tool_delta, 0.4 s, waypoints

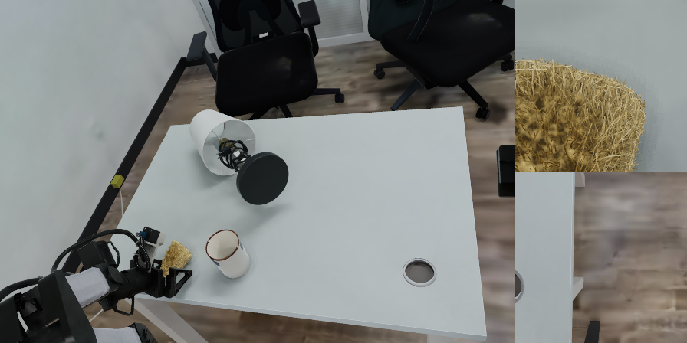R 250 507 363, 9 89 45, 97 2 -23, 92. L -452 784 501, 42 70 58, 86 -12 -49, 90. Camera 805, -22 70 68, 96 29 0

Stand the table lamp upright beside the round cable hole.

R500500500 L567489454490506488488
